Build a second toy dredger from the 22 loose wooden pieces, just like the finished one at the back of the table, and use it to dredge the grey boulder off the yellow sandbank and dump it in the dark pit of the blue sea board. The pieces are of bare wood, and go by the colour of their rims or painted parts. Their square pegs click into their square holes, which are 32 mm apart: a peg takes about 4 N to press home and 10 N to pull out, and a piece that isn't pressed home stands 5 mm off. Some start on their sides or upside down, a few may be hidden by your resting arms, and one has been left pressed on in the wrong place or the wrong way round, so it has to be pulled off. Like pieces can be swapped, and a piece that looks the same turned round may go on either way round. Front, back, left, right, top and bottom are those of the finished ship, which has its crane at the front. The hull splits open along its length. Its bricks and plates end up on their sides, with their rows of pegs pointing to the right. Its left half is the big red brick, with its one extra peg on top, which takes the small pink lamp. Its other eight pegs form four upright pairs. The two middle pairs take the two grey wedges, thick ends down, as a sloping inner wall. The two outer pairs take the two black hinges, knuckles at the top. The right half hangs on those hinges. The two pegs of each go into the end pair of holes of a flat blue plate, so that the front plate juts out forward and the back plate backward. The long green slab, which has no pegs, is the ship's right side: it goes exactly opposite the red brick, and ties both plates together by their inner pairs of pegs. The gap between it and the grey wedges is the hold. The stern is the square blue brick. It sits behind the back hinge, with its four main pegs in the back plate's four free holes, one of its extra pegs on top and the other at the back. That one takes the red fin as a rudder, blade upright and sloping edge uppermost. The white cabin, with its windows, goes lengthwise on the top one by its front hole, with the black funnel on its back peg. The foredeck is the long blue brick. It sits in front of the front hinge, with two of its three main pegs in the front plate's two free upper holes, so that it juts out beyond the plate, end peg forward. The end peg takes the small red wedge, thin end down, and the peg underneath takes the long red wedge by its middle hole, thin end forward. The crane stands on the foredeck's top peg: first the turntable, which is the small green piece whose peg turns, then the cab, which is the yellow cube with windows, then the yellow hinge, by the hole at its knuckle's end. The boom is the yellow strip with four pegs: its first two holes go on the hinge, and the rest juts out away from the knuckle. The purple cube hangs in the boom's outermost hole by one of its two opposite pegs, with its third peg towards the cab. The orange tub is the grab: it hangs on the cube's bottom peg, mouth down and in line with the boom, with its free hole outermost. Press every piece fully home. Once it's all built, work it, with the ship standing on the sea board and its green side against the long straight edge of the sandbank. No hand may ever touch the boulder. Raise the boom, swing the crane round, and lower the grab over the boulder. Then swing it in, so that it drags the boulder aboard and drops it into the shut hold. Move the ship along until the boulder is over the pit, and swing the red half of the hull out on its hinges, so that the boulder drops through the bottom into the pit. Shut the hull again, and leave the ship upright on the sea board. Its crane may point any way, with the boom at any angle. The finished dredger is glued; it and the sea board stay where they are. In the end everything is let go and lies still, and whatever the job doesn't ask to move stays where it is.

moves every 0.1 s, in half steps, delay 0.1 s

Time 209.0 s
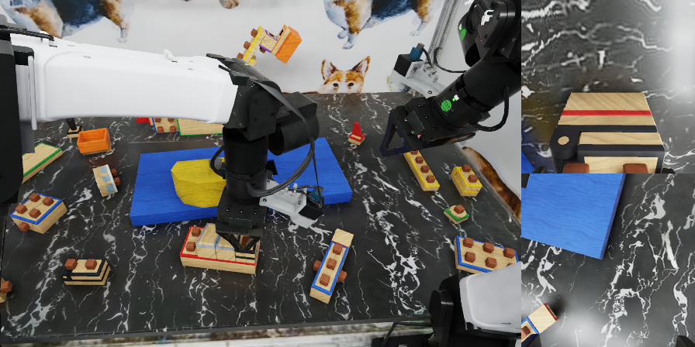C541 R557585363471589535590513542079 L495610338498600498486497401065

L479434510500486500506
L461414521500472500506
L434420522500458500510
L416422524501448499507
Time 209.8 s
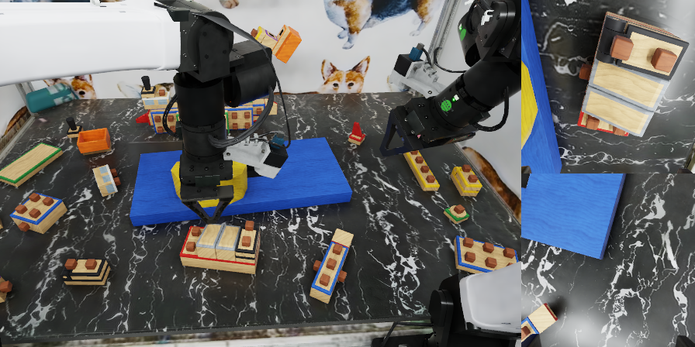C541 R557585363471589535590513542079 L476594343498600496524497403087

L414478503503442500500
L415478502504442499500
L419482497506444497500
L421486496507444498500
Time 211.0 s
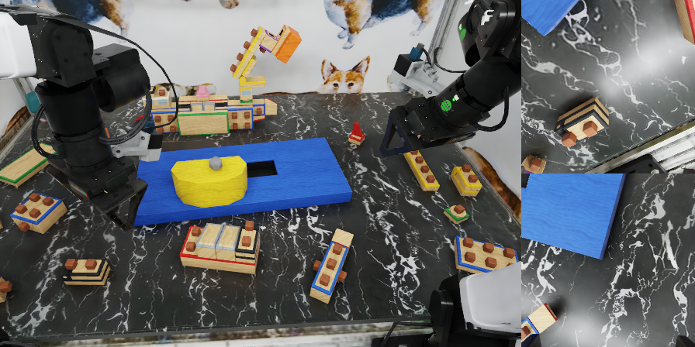C541 R557585363471589535590513542079 L441596335498600493586499449089

L445530485511444500500
L452532487511448500500
L465524494511458500500
L476522499513468498500
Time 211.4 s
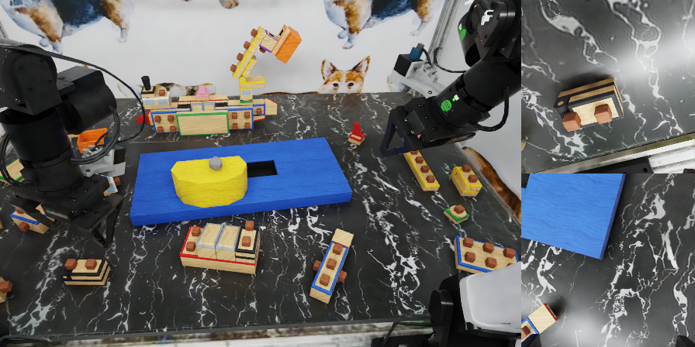C541 R557585363471589535590513542079 L432602329498600493596500472089

L483522506513474498500
L485524505510478498500
L486520506510480498500
L489516509510484498500
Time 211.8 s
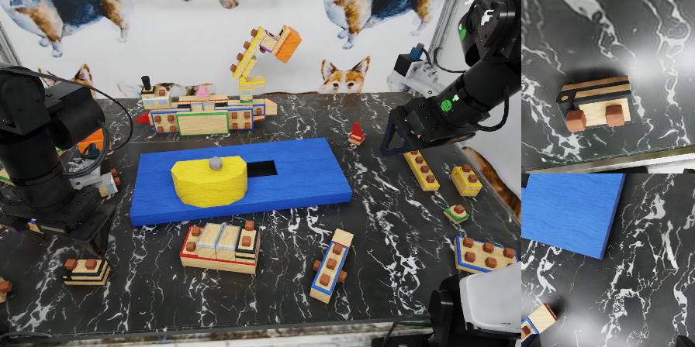C541 R557585363471589535590513542079 L430606328499600494598500482089

L490512507510486498500
L492510509511486500500
L490512507510486498500
L489512506508488500500
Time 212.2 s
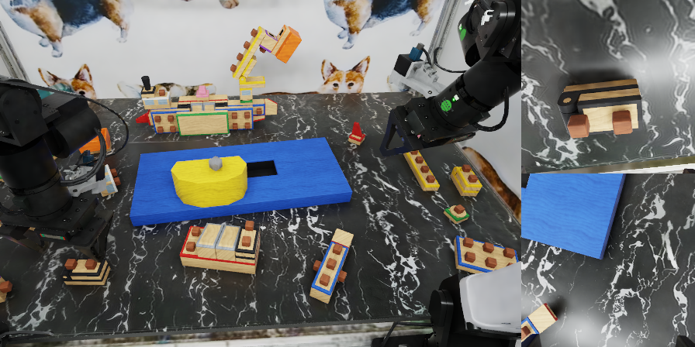C541 R557585363471589535590513542079 L429609327499600494599500486089

L492506509508490500500
L495500511508492500500
L496498513508494500500
L496498510508494500500
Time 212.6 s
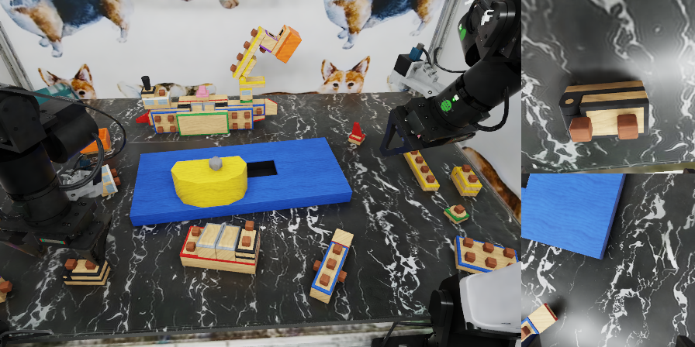C541 R557585363471589535590513542079 L428610326499600495599500489089

L496498510508496500500
L496498510508496500500
L496498510508496500500
L496498510508496500500
L497498509508496500500
L496498507506496500500
L496498507506496500500
L496498507506496500500
L494498509506496500500
L494498509506496500500
L494498509507496501500
L496498507507496501500
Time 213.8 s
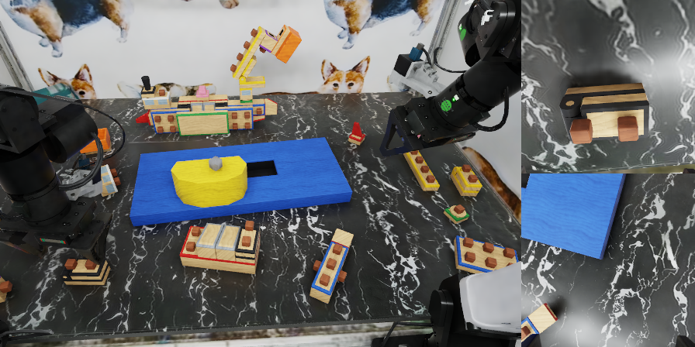C541 R557585363471589535590513542079 L428610327500600495599500489089

L497498509507496501500
L497498509506496500500
L497498509506496500500
L497498509506498500500
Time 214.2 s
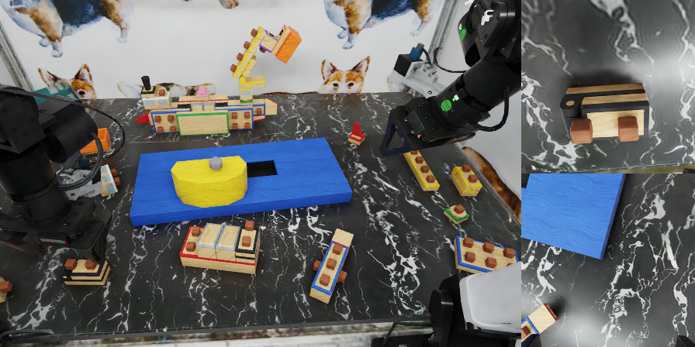C541 R557585363471589535590513542079 L428610327500600495599500490089

L497498509506498500500
L497498509507498501500
L496498507507498501500
L497498509506498500500
L497498509506496500500
L497522506506492500500
L497542506507488501500
L499552504507484501500
L502540513508486500500
L503532520510490498500
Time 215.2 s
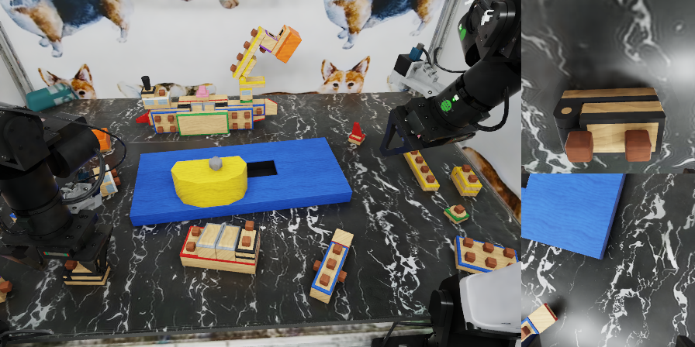C541 R557585363471589535590513542079 L427617325499600494600501495089

L505528521510494498500
L503528517508496500500
L502524516508496500500
L502520516508496500500
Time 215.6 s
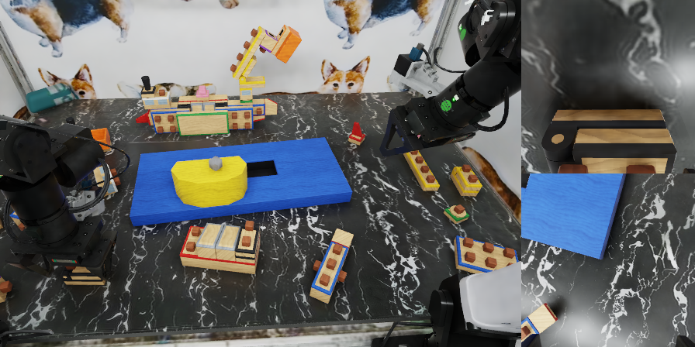C541 R557585363471589535590513542079 L428621325499600495600501496089

L500518514508496500500
L502518513507498498500
L500516511506498500500
L500512511506498500500
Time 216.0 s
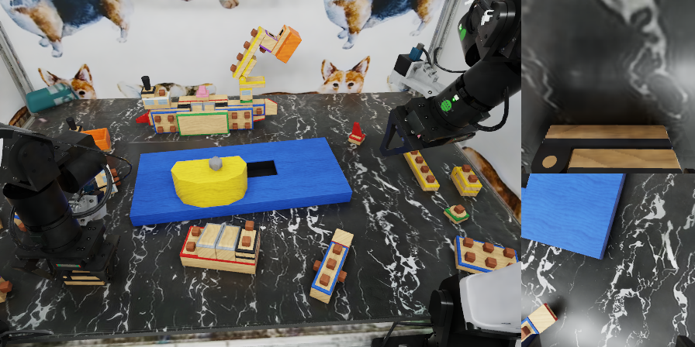C541 R557585363471589535590513542079 L428624326499600496600501497089

L500508511506498500500
L499506510506498500500
L499504507
L499504507
